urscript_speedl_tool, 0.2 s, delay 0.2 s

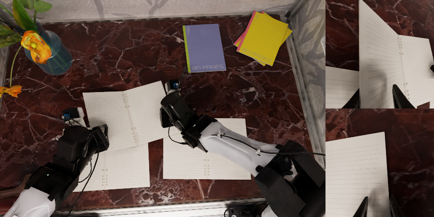R 29 740 212, -32 80 51, 95 22 24, 33. L -189 683 125, 14 74 65, 90 -37 23, 41. Camera 758, 2 96 28, 100 -2 0

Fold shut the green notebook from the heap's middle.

speedl(in_tool([0.002, -0.001, -0.003, 0.00, 0.00, 0.00]), a=5) # right
rq_move(167) # right
speedl(in_tool([0.049, 0.043, -0.070, -0.64, 0.08, -0.92]), a=5) # left
rq_move(146) # left
